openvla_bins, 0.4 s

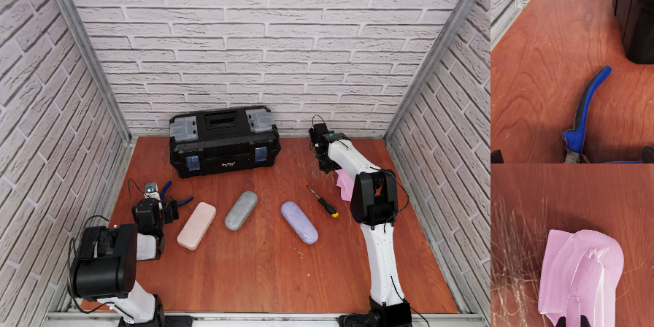R 366 8 1065, 57 25 79, 82 -18 -54, 9. L -307 139 953, -23 -36 90, 97 -13 20, 92. Camera 887, 1 -63 -78

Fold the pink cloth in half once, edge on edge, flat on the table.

127 129 130 127 127 127 0 128 128 128 128 128 128 255
